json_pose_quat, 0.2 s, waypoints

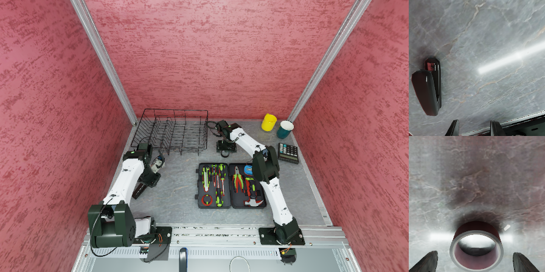R 451 -75 32, 12 -1 -99, 0 -100 0, 72. L 208 314 115, 0 1 -100, -42 -91 -1, 28. Camera -113 58 898, 62 0 -78, 1 -100 1
{"right": {"position": [0.451, -0.075, 0.032], "rotation": [0.002, 0.998, -0.001, 0.063], "gripper": 0.072}, "left": {"position": [0.208, 0.314, 0.115], "rotation": [0.003, -0.976, 0.216, -0.001], "gripper": 0.028}}

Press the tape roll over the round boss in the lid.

{"right": {"position": [0.451, -0.076, 0.025], "rotation": [0.005, 0.998, 0.000, 0.067], "gripper": 0.073}, "left": {"position": [0.207, 0.313, 0.115], "rotation": [0.002, -0.977, 0.215, -0.002]}}
